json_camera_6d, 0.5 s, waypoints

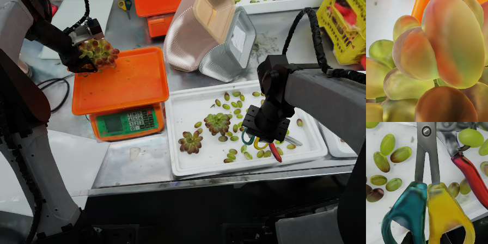R 203 41 572, 3 46 88, 88 40 -24, 25. L -303 -201 659, 31 16 94, 49 82 -30, 85. Camera 654, -4 -43 -90
{"right": {"position": [0.203, 0.041, 0.572], "rotation": [0.467, -0.790, 0.397, 0.883, 0.400, -0.244], "gripper": 0.025}, "left": {"position": [-0.303, -0.201, 0.659], "rotation": [0.816, -0.550, -0.178, 0.487, 0.819, -0.304], "gripper": 0.085}}

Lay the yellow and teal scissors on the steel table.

{"right": {"position": [0.203, 0.034, 0.564], "rotation": [0.466, -0.804, 0.370, 0.884, 0.406, -0.232], "gripper": 0.019}, "left": {"position": [-0.305, -0.209, 0.643], "rotation": [0.816, -0.550, -0.177, 0.494, 0.823, -0.280], "gripper": 0.081}}
